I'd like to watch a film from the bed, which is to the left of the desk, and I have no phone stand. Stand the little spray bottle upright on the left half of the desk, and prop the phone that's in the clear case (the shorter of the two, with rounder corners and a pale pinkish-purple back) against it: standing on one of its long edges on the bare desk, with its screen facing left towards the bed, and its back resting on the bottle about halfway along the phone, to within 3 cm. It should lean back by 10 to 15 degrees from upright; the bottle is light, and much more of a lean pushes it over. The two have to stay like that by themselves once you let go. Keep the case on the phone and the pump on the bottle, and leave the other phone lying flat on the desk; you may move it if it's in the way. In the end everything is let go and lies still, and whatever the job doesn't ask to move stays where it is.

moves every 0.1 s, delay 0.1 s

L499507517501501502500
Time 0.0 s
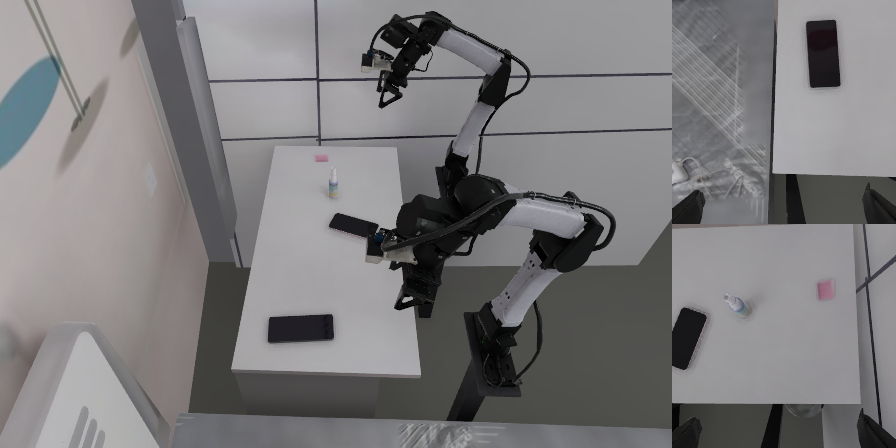C545 R534679571451587501503500600092 L530680393453588501500499600092

L498513534501502505500
L499519553502503508500
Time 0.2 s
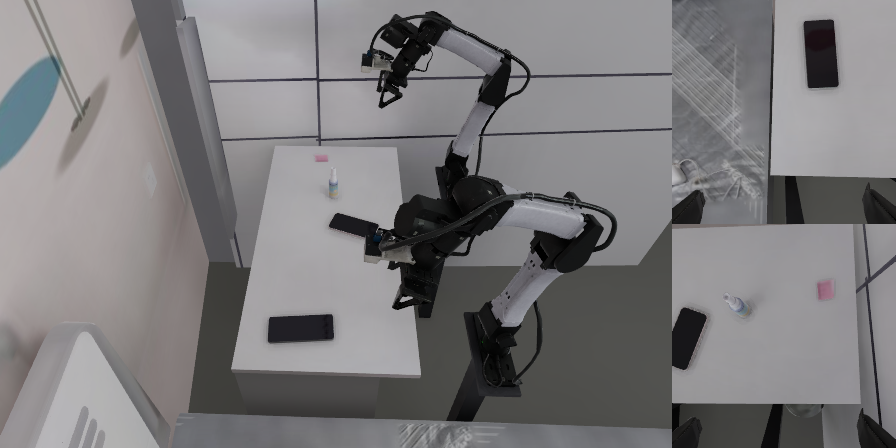C545 R534679571451587501503500600092 L528683396452588502502499600092

L502519561502501511500
L502521564503499511500
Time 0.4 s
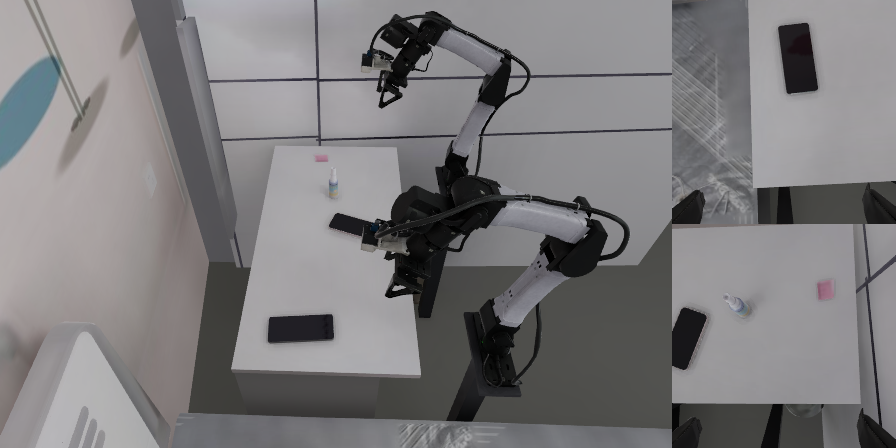C545 R534679571451587501503500600092 L527687408448585507509498600092

L501523562503496510500
L499524559503495510464
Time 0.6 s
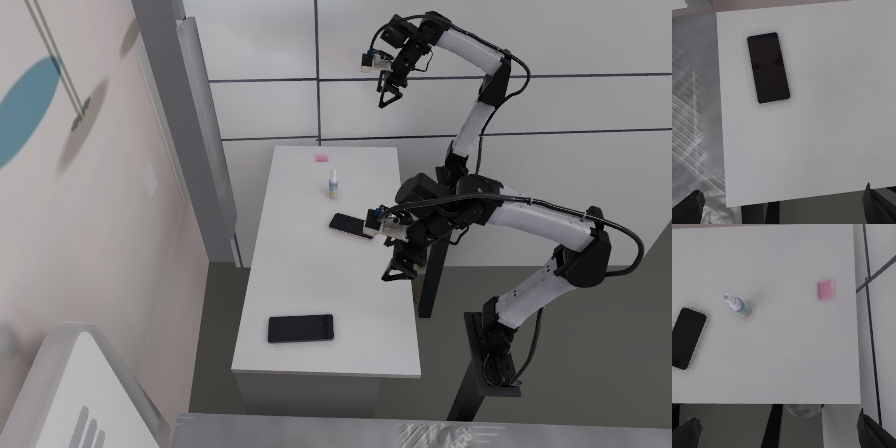C545 R534679571451587501503500600092 L527691421444582512515496599092

L497524558503494511464
L496523557503494512484
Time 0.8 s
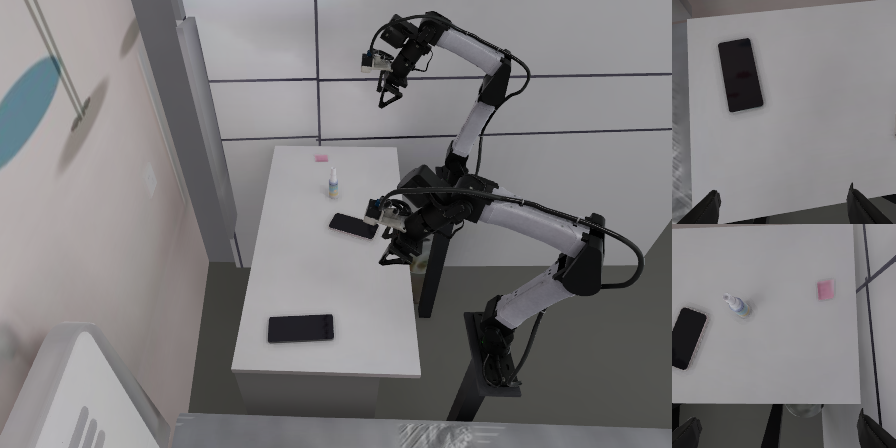C545 R534679571451587501503500600092 L527696434440579515518495598065

L494525557502495511500
L493528557500495510500
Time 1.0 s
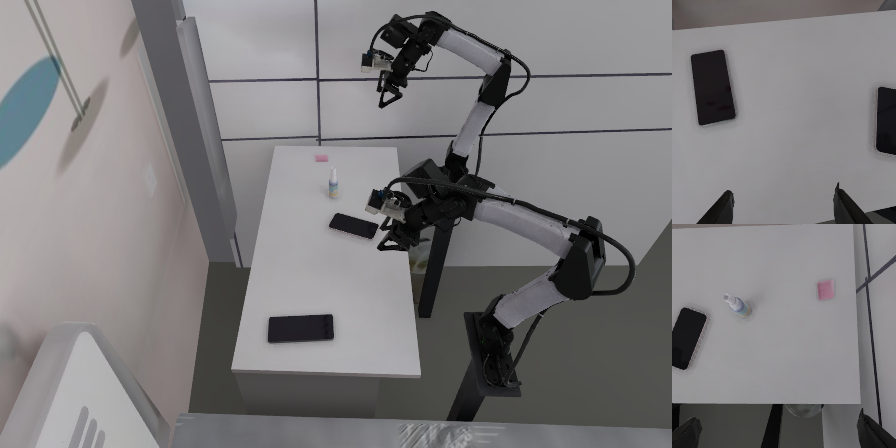C545 R534679571451587501503500600092 L527700446435574519520493598057

L492528558500496511500
L491527559500497512500
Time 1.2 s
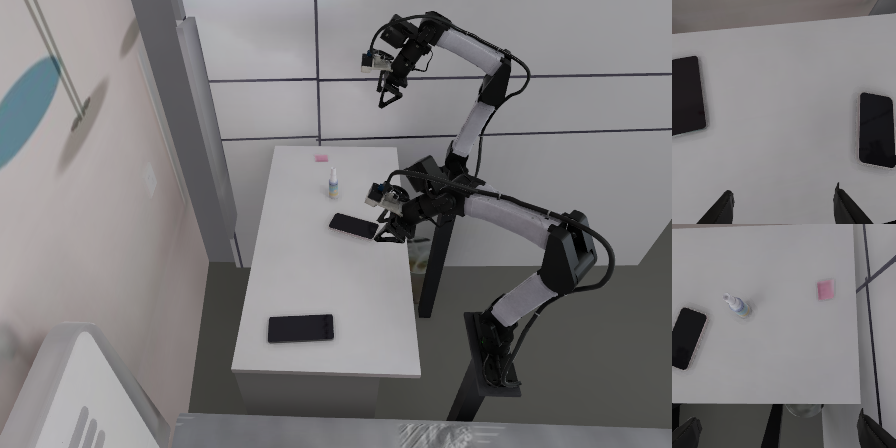C545 R534679571451587501503500600092 L526705458432570521522492597057

L491527559500497512500
L491527559500498512500
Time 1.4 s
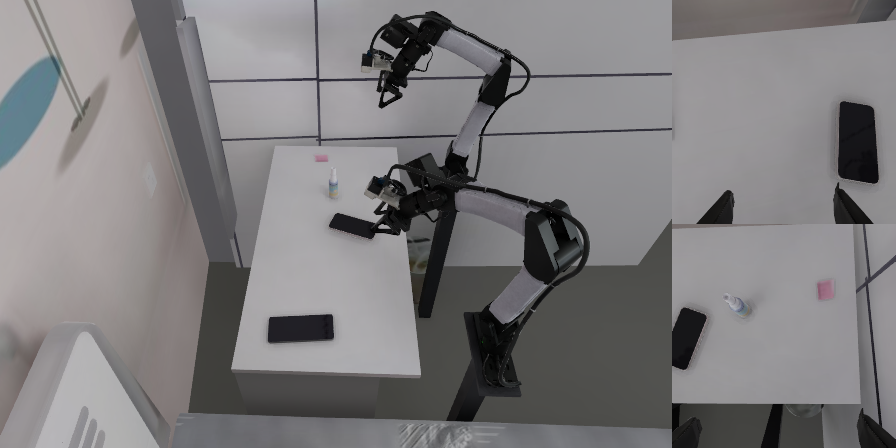C545 R534679571451587501503500600092 L524711474427564523524492597057

L491526560500499512500
L489522562500500513500
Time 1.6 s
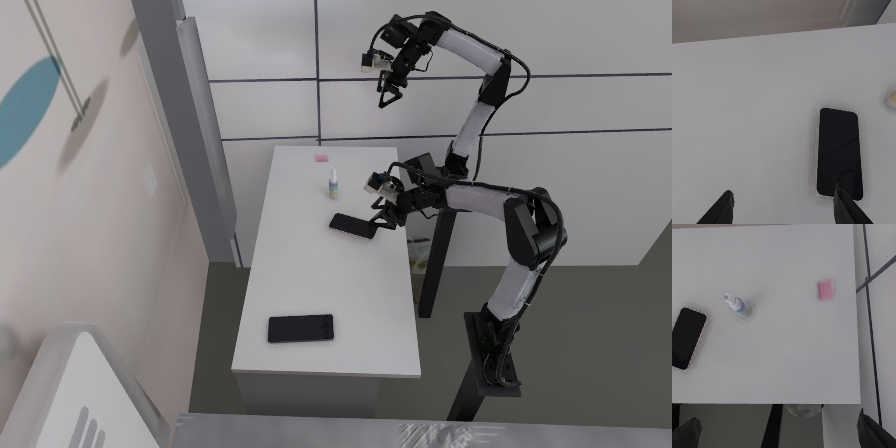C545 R534679571451587501503500600092 L524718484424560525526493596057

L487517566501500513500
L485512570502501514500
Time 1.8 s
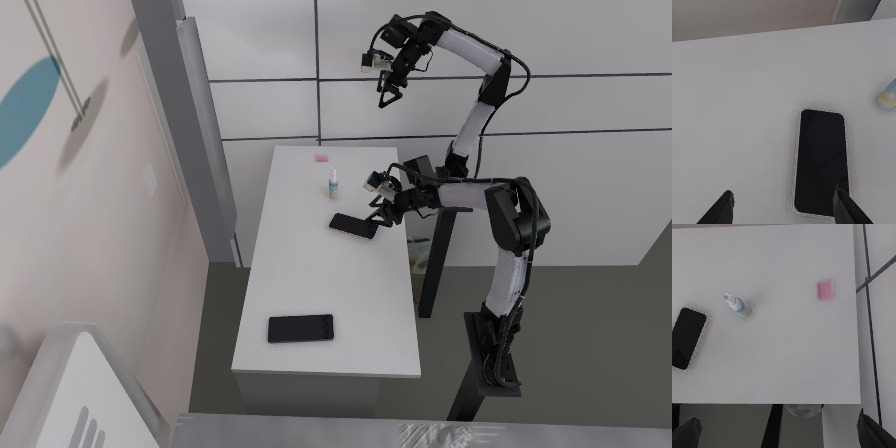C545 R534679571451587501503500600092 L523723493422557526527493596057

L485511570502502515500
L484513570501502515500
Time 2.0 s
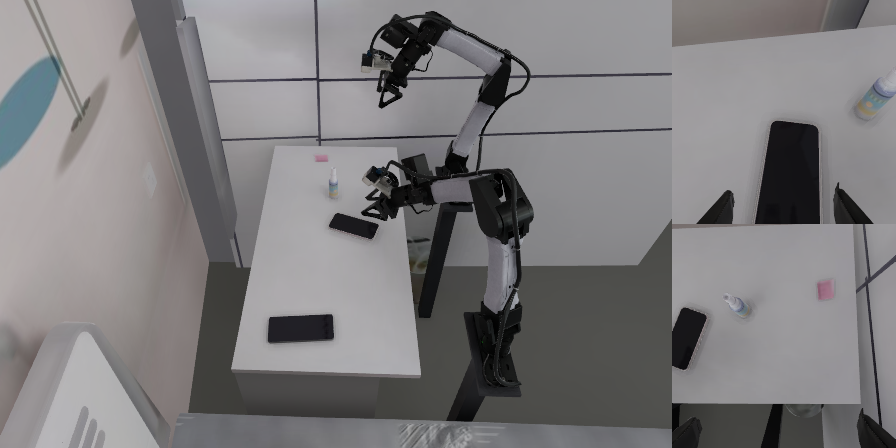C545 R534679571451587501503500600092 L521727505419552529529492595057

L484515570499503515500
L481516569499503514500
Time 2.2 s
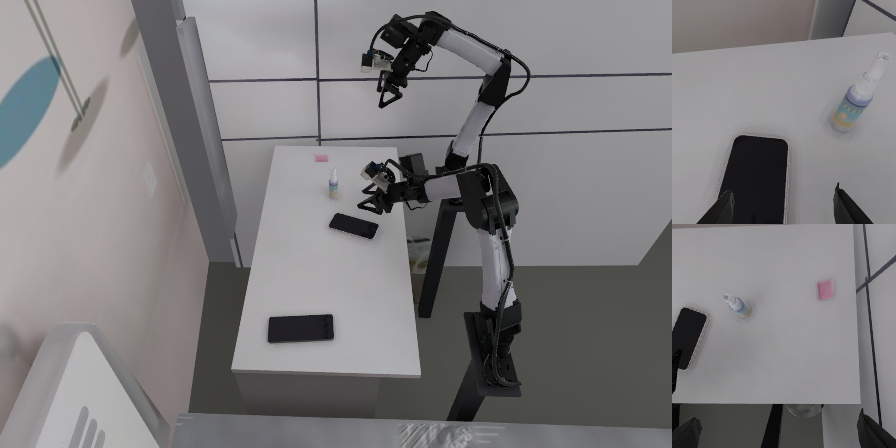C545 R534679571451587501503500600092 L518732517417545532532492595057

L479517568499503514500
L476512555499502512500
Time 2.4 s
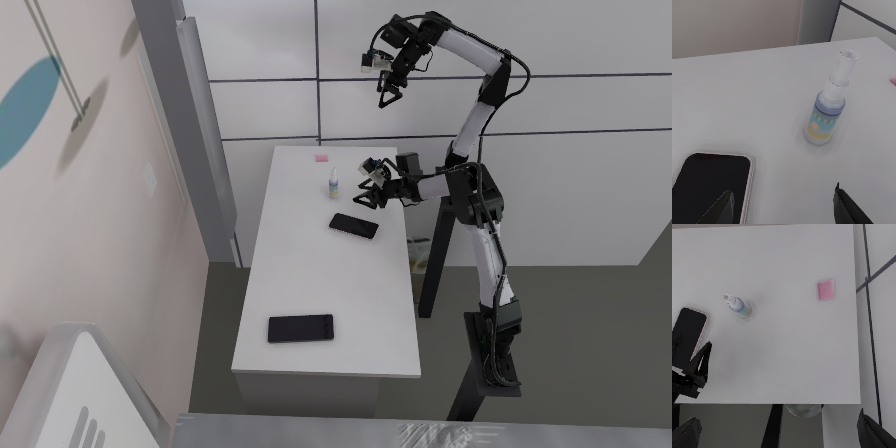C545 R534679571451587501503500600092 L515736529415540534534493594057

L476509543499502510500
L483499525499501508500
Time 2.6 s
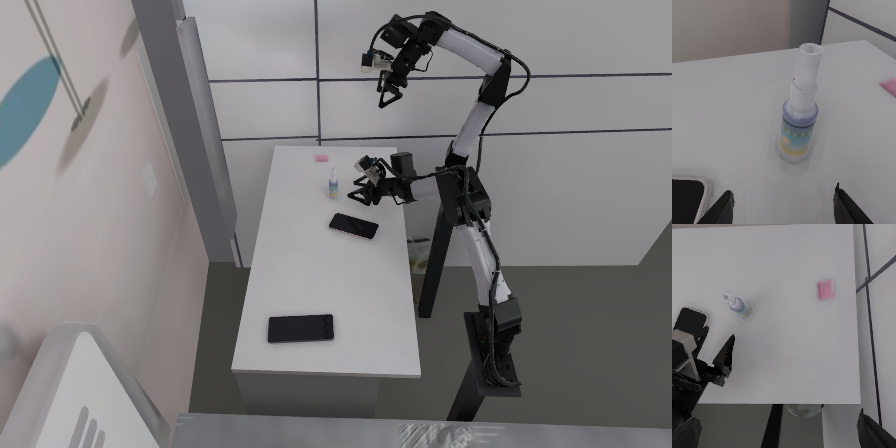C545 R534679571451587501503500600092 L512741538414536536536495593057

L490492513499500506500
L494489506499500504500
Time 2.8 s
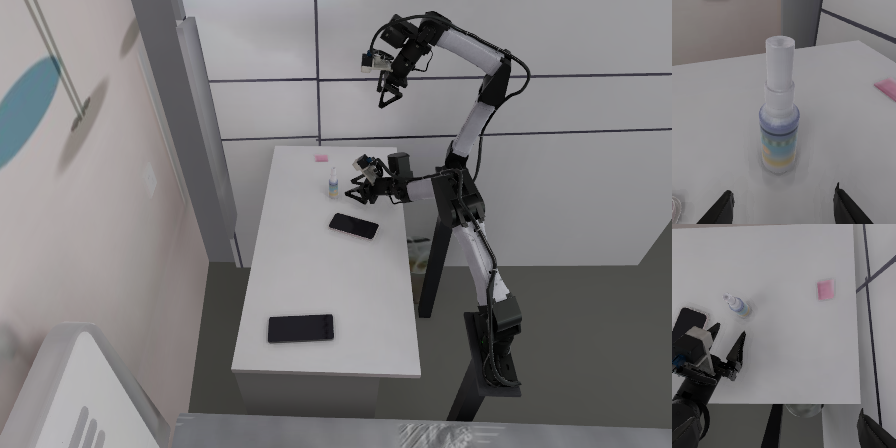C545 R534679571451587501503500600092 L510743542413534537538497593057

L495489505500499503500
L495491504500499503500
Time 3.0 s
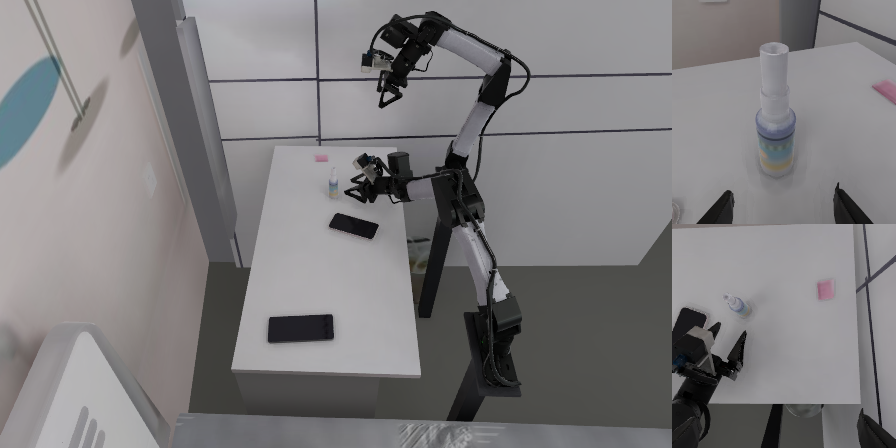C545 R534679571451587501503500600092 L510742543413533537538497592057

L495492503501499503500
L497495501
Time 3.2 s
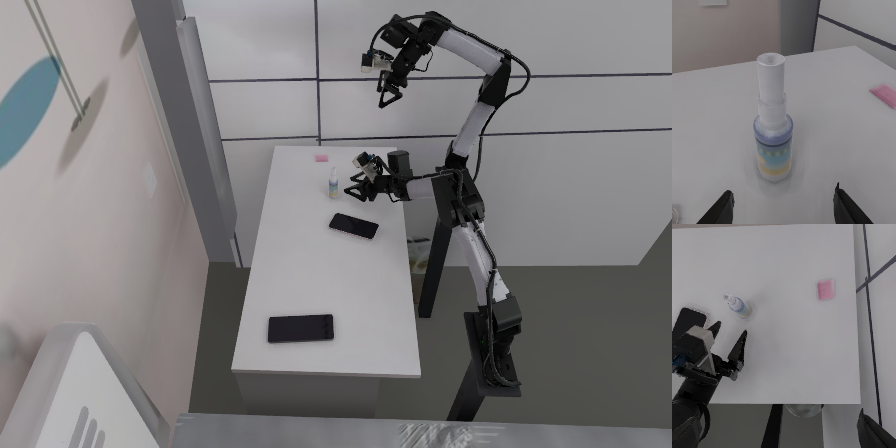C545 R534679571451587501503500600092 L510741543413532537538497592057

L497499500
L498500500
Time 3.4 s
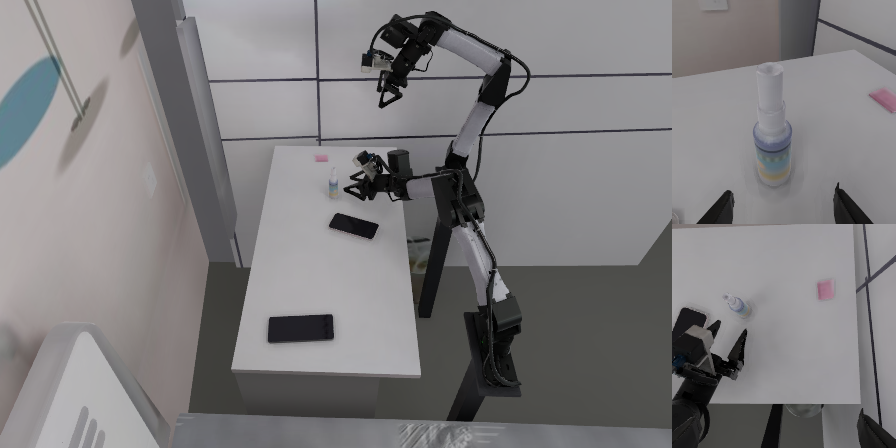C545 R534679571451587501503500600092 L510740544412531537538498592057

hold
hold
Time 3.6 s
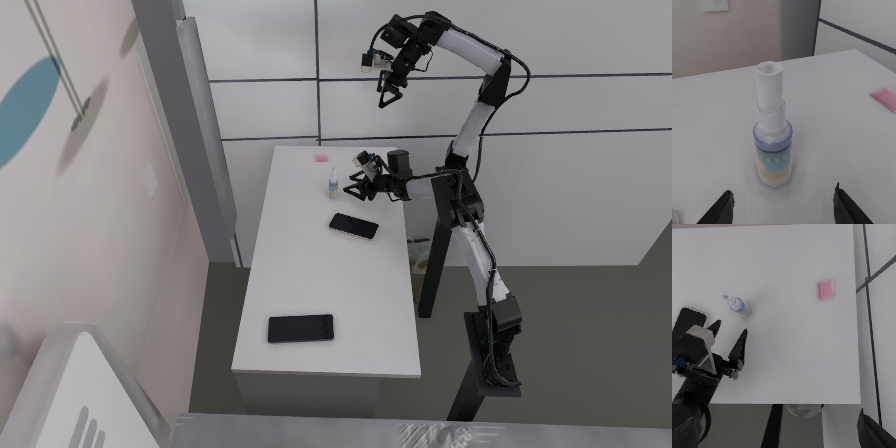C545 R534679571451587501503500600092 L509740544412531536538498593057

hold
hold
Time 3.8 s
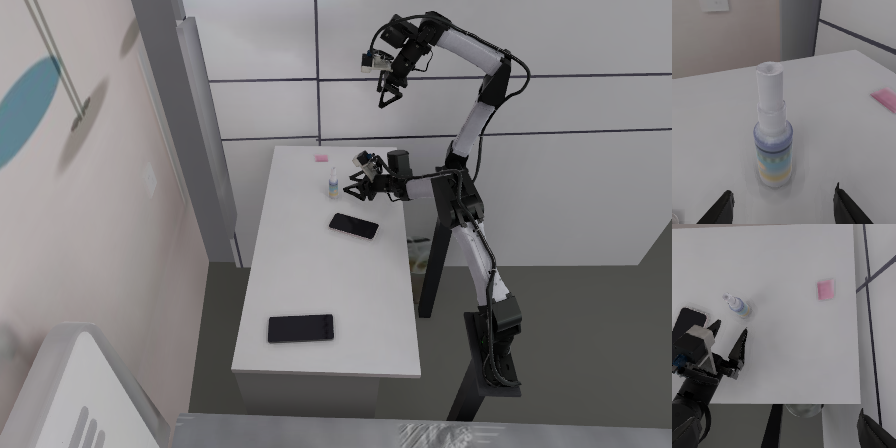C545 R534679571451587501503500600092 L509740544412531536538498593057

hold
L497498496
L495496492500499500500
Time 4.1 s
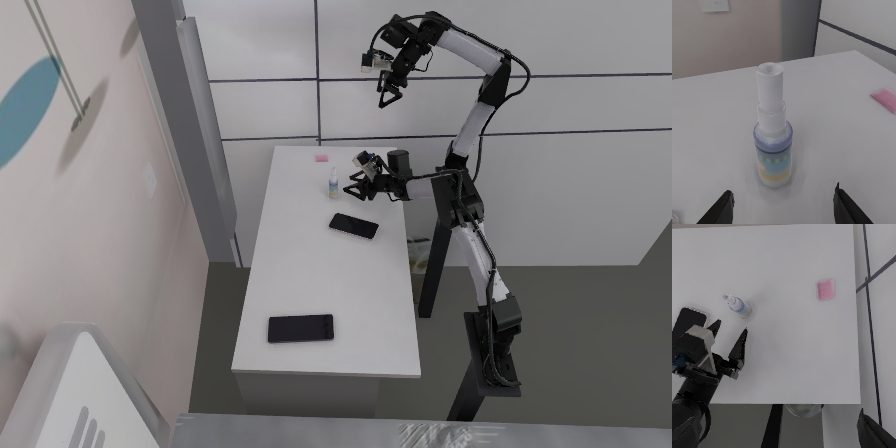C545 R534679571451587501503500600092 L509740544412531537538498593057

L491499494
L488502497
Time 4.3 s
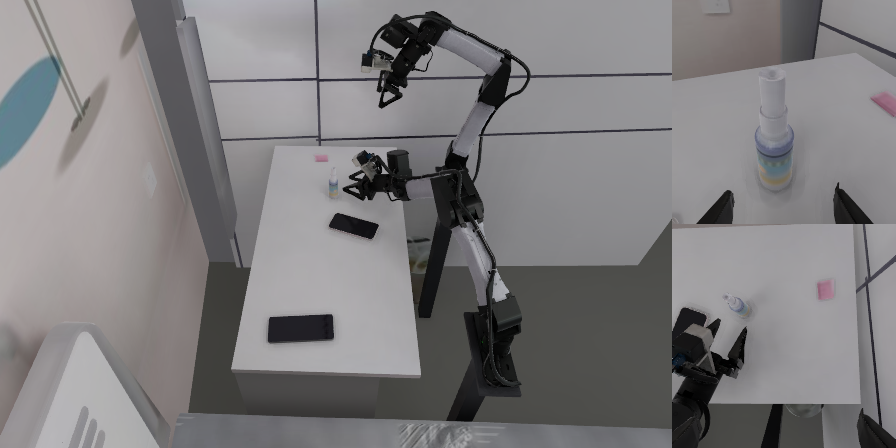C545 R534679571451587501503500600092 L508740543412530536537497593057

L486503501
L485505504
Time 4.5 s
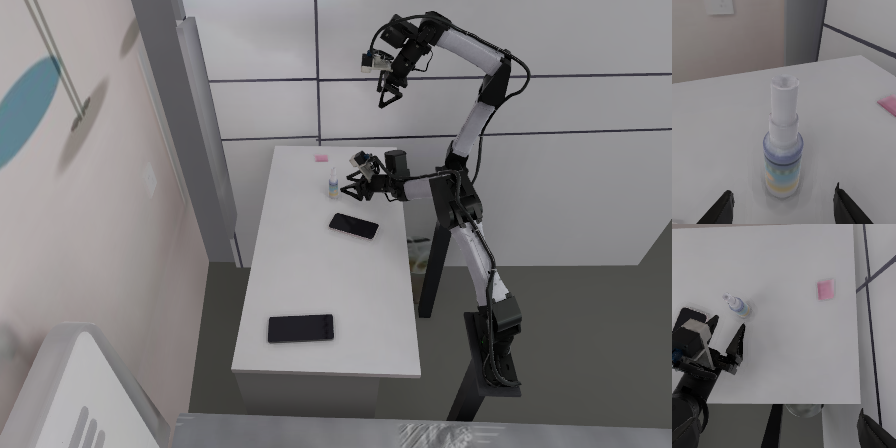C545 R534679571451587501503500600092 L506739543411529535536497593057

L486509505
L487511506498502499500
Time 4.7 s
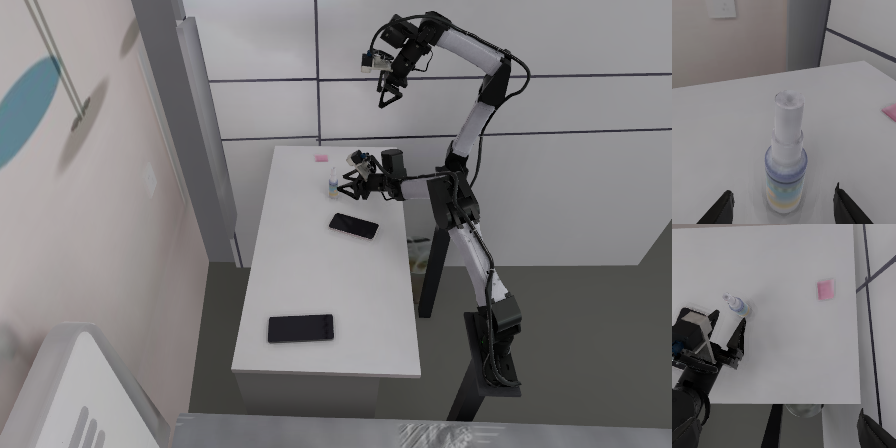C545 R534679571451587501503500600092 L503739543411529534535497594057

L487510507498502499500
L487509507498503498500
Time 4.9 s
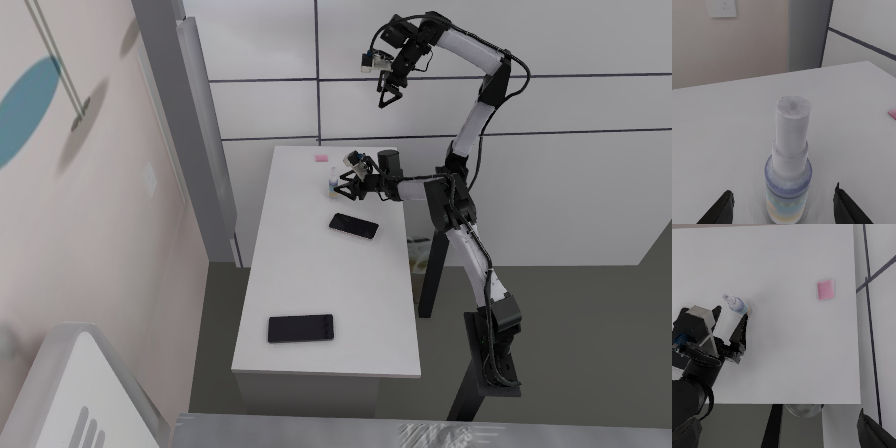C545 R534679571451587501503500600092 L501740544410529534535497594057

L488508507498503498500
L488508507499503499500
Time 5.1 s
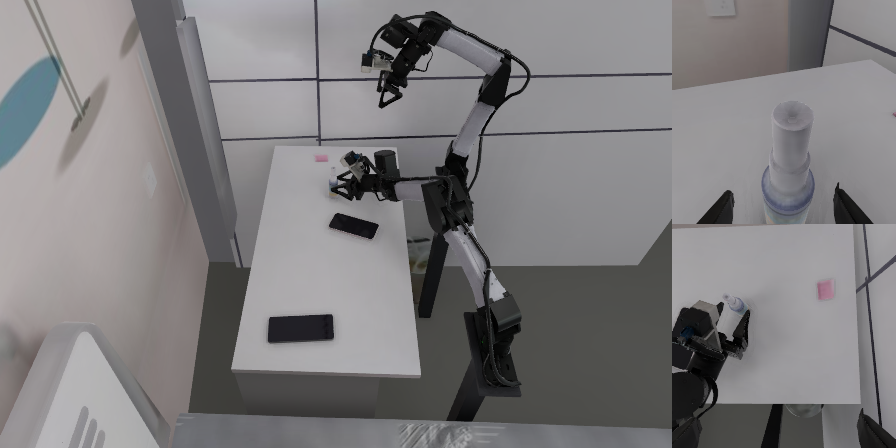C545 R534679571451587501503500600092 L499741545411529534535498594057

L492507506
L497507504499502498500
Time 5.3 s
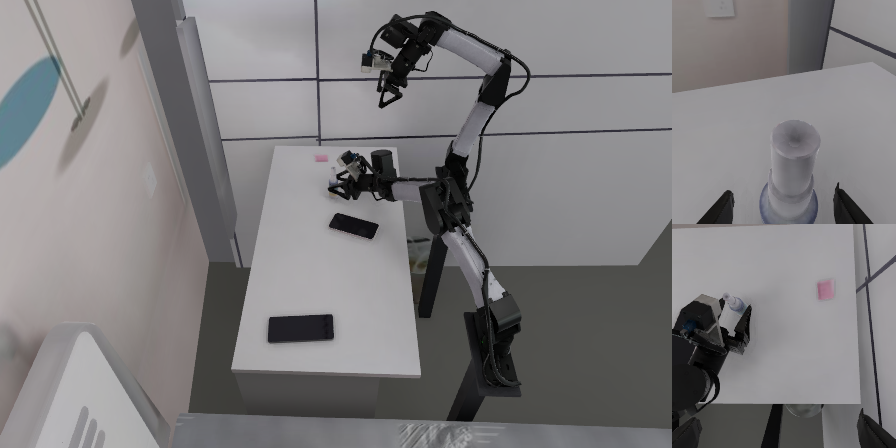C545 R534679571451587501503500600092 L496742546411529534535498594057

L501505503499502498500
L502503502
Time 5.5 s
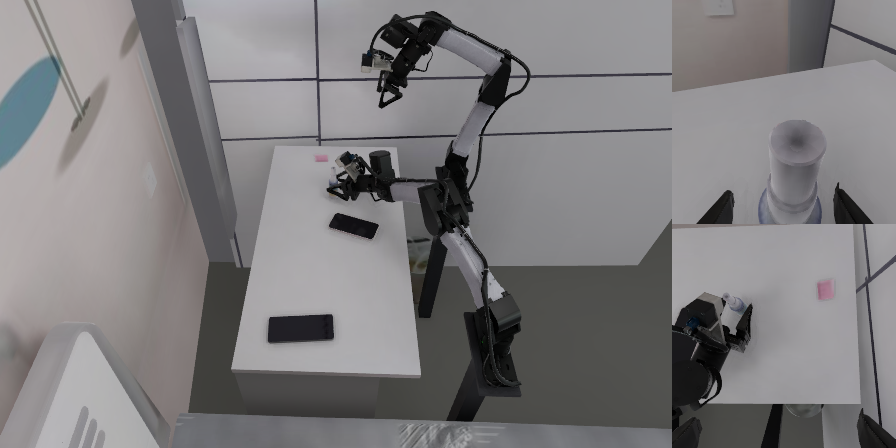C545 R534679571451587501503500600092 L496742546411529534535498594057

L502503502
L502503502
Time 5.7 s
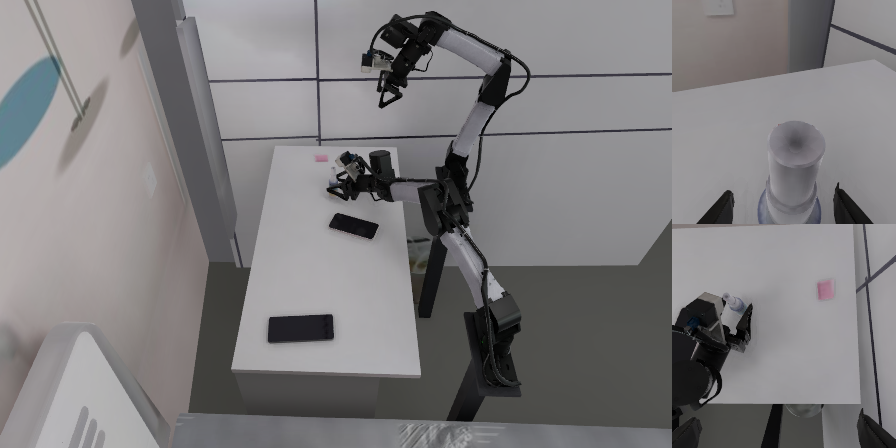C545 R534679571451587501503500600092 L496742546411529534535498594057

L501503502
L501503501
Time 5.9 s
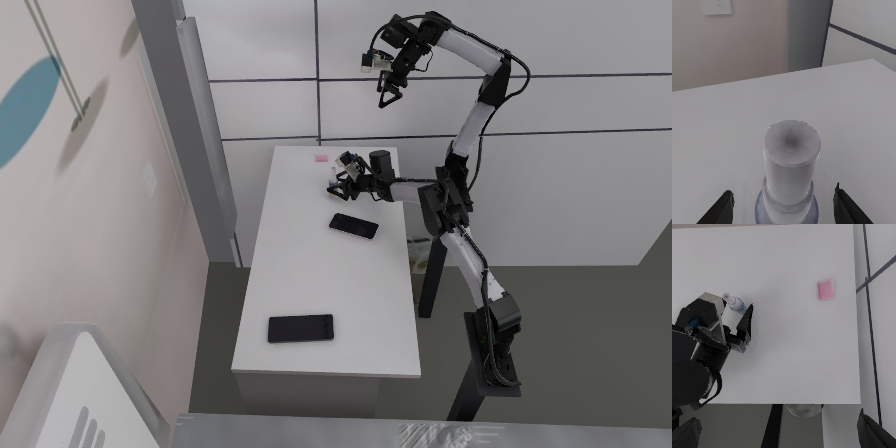C545 R534679571451587501503500600092 L496743546411530535536498593057

hold
hold
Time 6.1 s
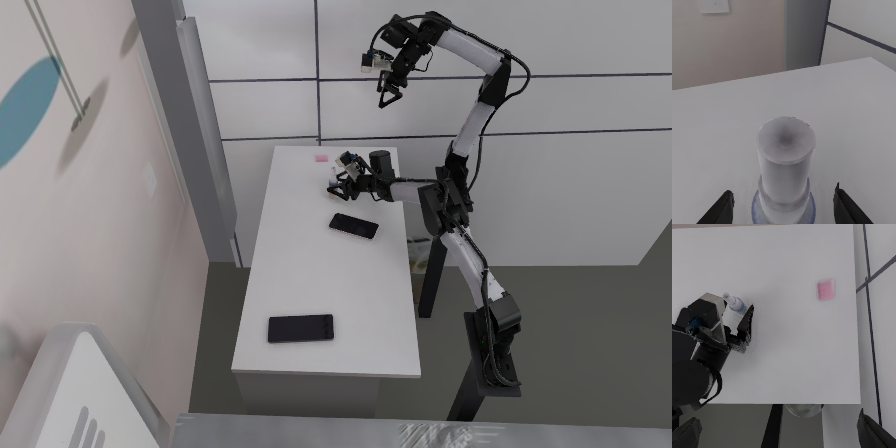C545 R534679571451587501503500600092 L496743547412530536537498593057

hold
L500501499500500500460
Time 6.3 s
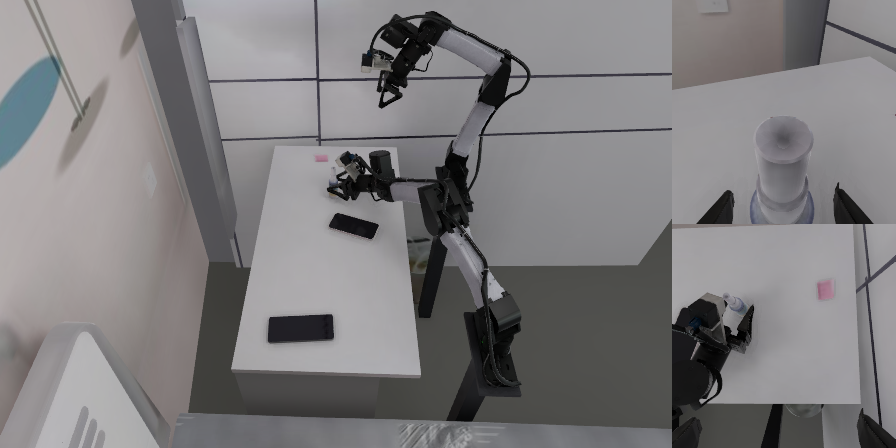C545 R534679571451587501503500600092 L496743547412530536537498593057

L500500499500500500460
R497508491500501498500 L500500499499500500465
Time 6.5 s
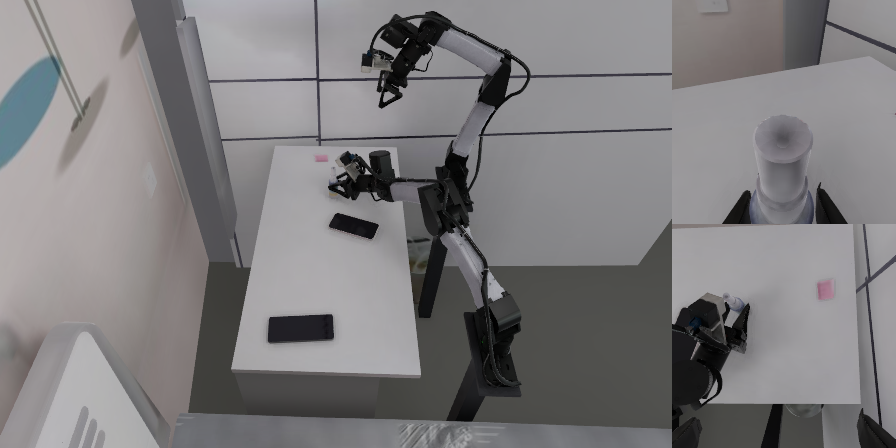C545 R534679571451587501503500600092 L496743547412530536537498593033

R495516482499503496500 L500500499500500500470
R491527469498505493500 L498491494500500500470
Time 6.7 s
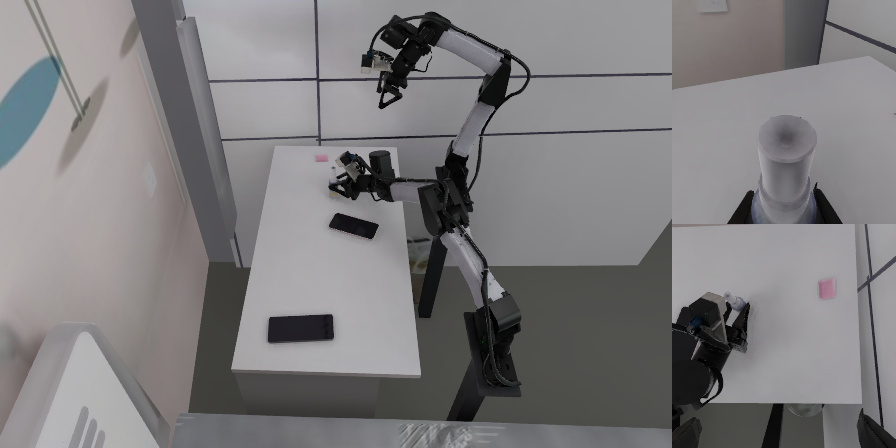C545 R534680570452588501503501600092 L496743547412530536537498593031

R488533463498508492500 L498482489499500500470
R487538460498511491500 L493476468
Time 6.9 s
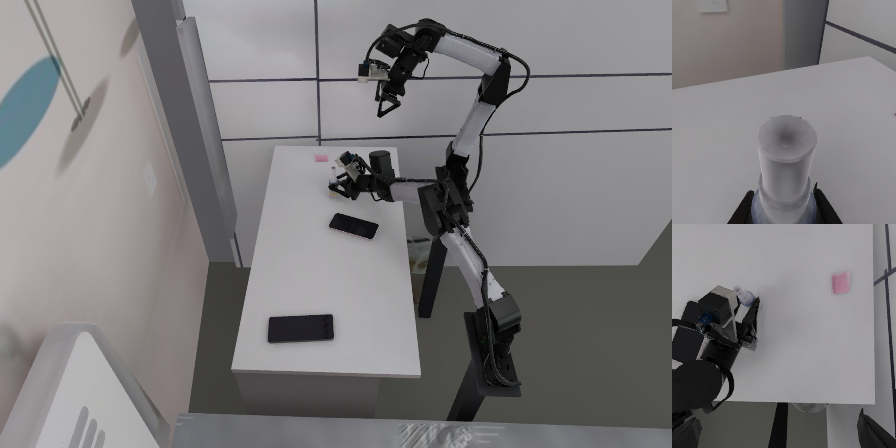C545 R532685564456590499502502600092 L496743547412531536537498593031

R487541461498513490500 L489468450
R487541461499514490500 L483467435
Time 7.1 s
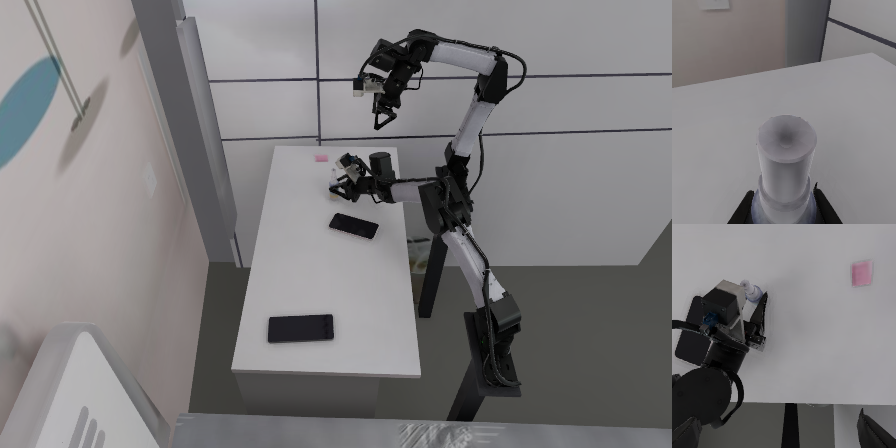C545 R529693554463593499504503600092 L496743539413533536537499593031

R487540461499514491500 L480464430
R487540461499514491500 L483466430501501503490
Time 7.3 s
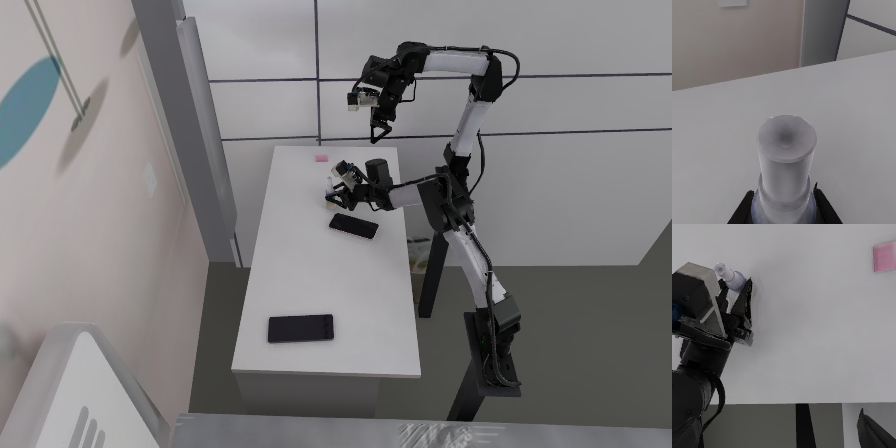C545 R527700547468595499509503600092 L491742526412534533535499594031

R487541461499514491500 L487468433502502503490
R487542460499513491500 L488471435501503503490
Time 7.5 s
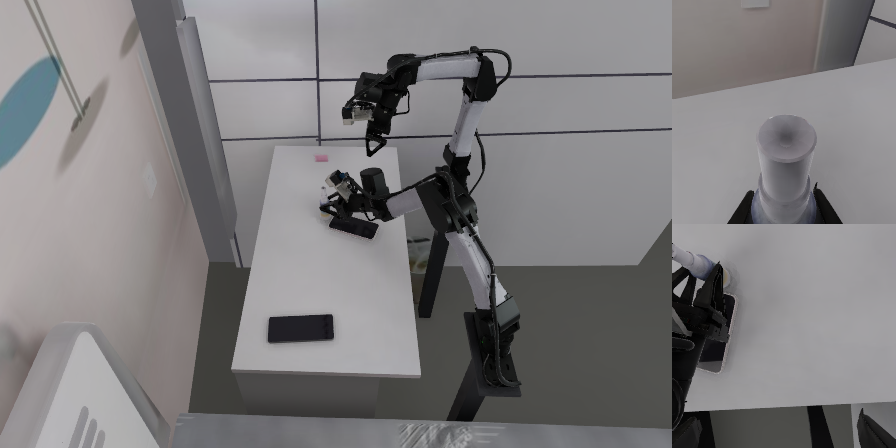C545 R525707540474597500514504599092 L488740513411534532534499594031

R488543459499513491500 L488475435501504503490
R489543460499512491500 L488478435501504504490
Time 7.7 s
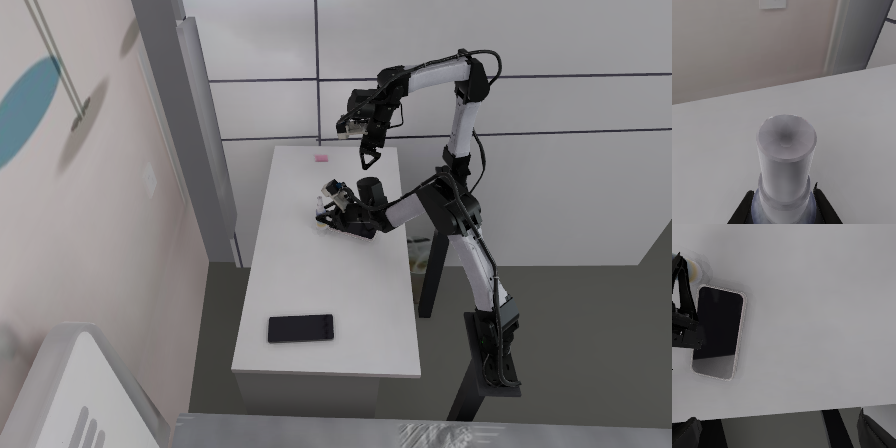C545 R523714534480598501519503598092 L486739501411534532533498594031

R489543460499512492500 L488481435501505504490
R488543459498511492500 L490486438500505504490
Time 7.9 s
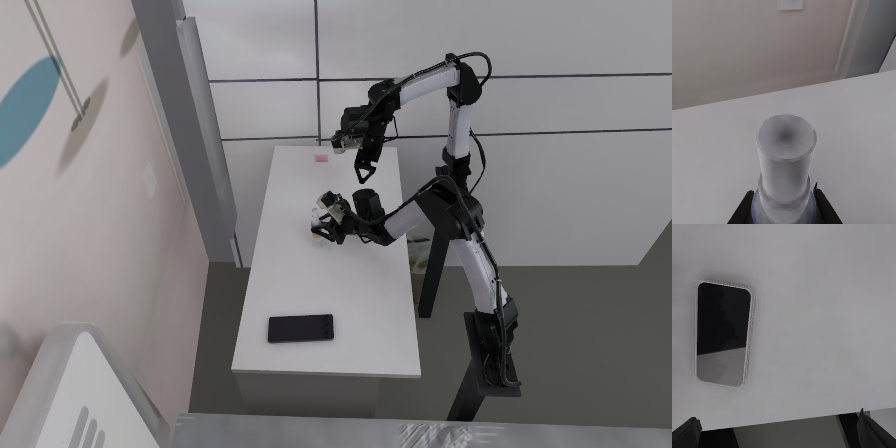C545 R521721529485599502522502597092 L483739491411533531532498595031

R487542457497510492500 L490490440500506504490
R487540458496510493500 L493495454500506503490
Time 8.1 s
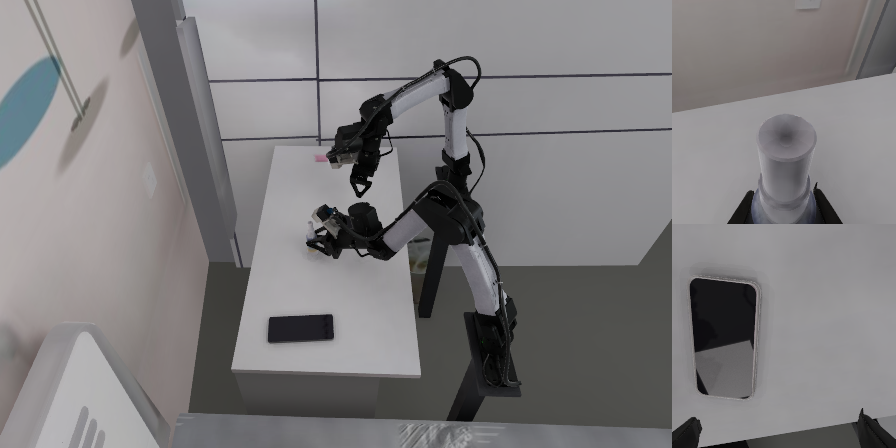C545 R520729524491600503527499596092 L480740479411533530532498595031

R487539460496509494500 L496498467500506503490
R490532468496508496500 L501497487500506504490
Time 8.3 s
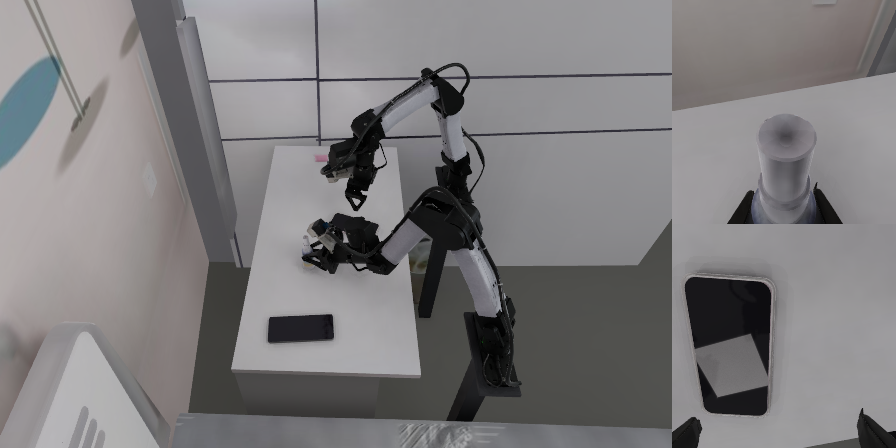C545 R519738519497600503531498595092 L478743469411534530531498595031

R492527476496506498500 L503499497500506504490
R494513483497504500500 L504503502499505503490
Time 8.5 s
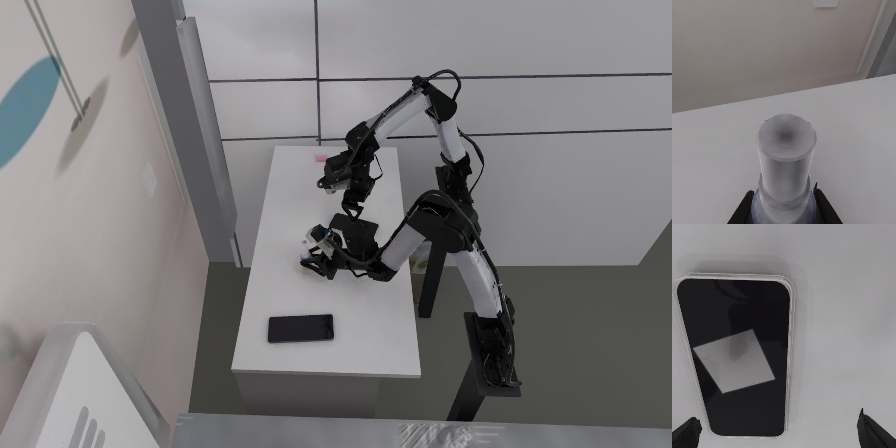C545 R517745514501600502535498594092 L478742466411531533533497594031

R496504487498502501500 L504509502498504501490
R497500489 L504511500498502499490
